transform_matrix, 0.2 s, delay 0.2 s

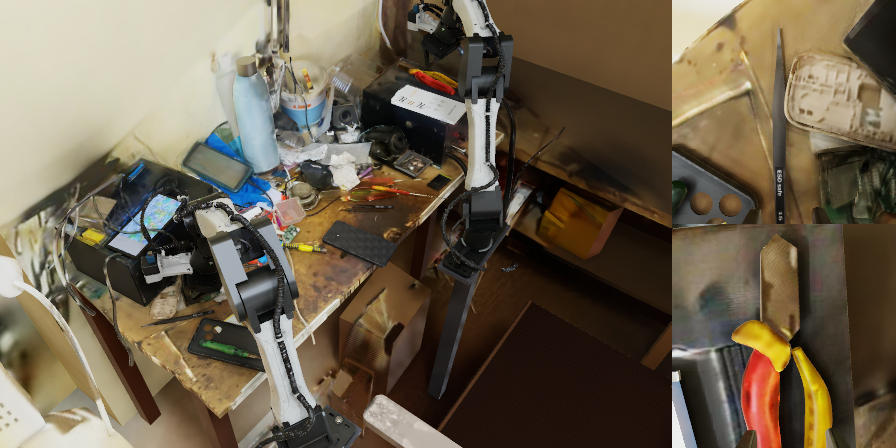R 335 -647 199, 31 -12 -94, -13 -99 8, 34. L 383 204 69, 26 33 -91, 78 -63 -1, 24. Camera -270 593 1040, 40 -54 -74, -80 -60 0
right matrix: 0.942 -0.130 0.310 0.335 -0.099 -0.988 -0.115 -0.647 0.322 0.078 -0.944 0.199; gripper: 0.034
left matrix: 0.575 0.776 0.260 0.383 0.701 -0.631 0.332 0.204 0.422 -0.009 -0.907 0.069; gripper: 0.024

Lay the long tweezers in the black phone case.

right matrix: 0.969 0.190 0.157 0.300 0.189 -0.982 0.020 -0.528 0.158 0.010 -0.987 0.210; gripper: 0.033
left matrix: 0.577 0.775 0.259 0.385 0.701 -0.632 0.331 0.206 0.420 -0.010 -0.907 0.062
